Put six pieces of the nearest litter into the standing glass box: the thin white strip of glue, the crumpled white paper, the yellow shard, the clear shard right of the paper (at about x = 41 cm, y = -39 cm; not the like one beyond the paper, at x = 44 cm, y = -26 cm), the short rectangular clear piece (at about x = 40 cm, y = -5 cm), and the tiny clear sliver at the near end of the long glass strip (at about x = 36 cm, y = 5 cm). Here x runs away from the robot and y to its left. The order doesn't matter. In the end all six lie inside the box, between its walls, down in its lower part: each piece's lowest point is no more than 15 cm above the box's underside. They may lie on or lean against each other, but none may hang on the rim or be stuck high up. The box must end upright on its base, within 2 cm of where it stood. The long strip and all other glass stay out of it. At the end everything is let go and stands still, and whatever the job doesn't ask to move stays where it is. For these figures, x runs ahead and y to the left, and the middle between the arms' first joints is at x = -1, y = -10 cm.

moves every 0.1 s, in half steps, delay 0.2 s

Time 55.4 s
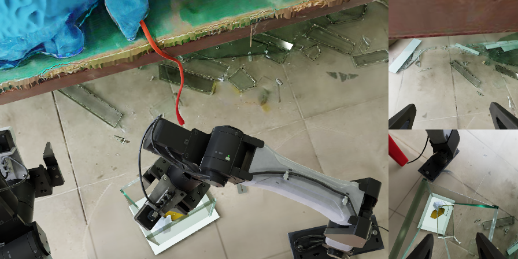C576 R483749280452584474427478564054 L421742302485557581598498519092

R515480499501502506500
R543452519497508512500
R568418537494516519500
R602406561487526524500
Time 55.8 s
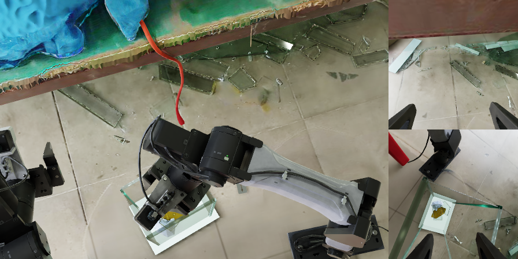C576 R484750280453584474427479565054 L421742302485557581598498519092

R626412562481528523500
R623460549476524515500
R607502535474520509500
R586560529472518504500
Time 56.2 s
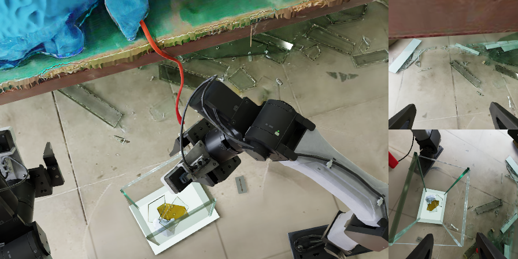C576 R500737296438576483445473579054 L421742302485557581598498519092

R571592531474520505500
R552616536482520508500
R532618542489520514500
R514622548495520515500
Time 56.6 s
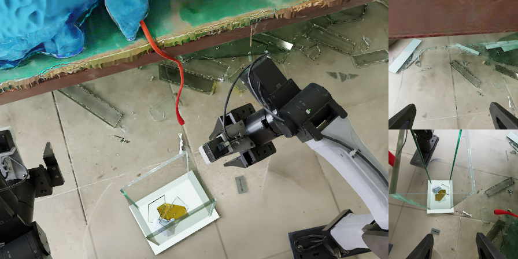C576 R515755303439576479458491590054 L421742302485557581598498519092

R503624554499520514500
R489626561500520510500
R480630567499522506500
R458638573495524495500
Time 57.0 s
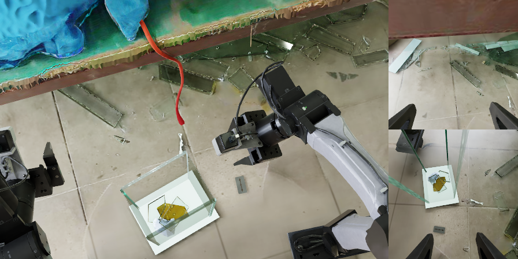C576 R520780308437576482468497595054 L421742302485557581598498519092

R445642574493524486500
R415632572500526471500
R392622565504528462500
R379588560513528458500
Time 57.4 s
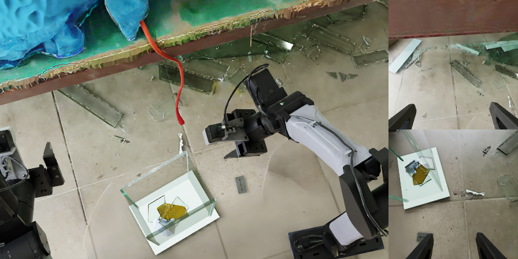C576 R515806316443580482478507597054 L421742302485557581598498519092

R383564561519532459500
R416540548519532467500
R448530534514530472500
R482518525508524479500
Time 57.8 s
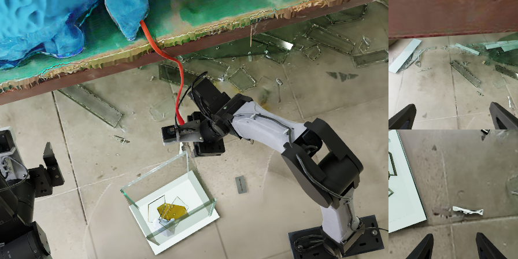C576 R495820321459591490485504599054 L421742302485557581598498519092

R495510522505518487500
R505506515502512490500
R504504509500508492500
R503504507499506494500
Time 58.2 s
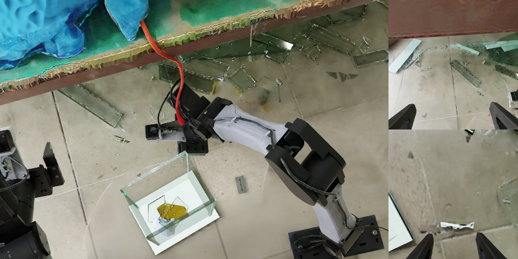C576 R492822323464593497493501600054 L421742302485557581598498519092

R501504506499504494500
R502504502499504496500
R504504499
R505504497
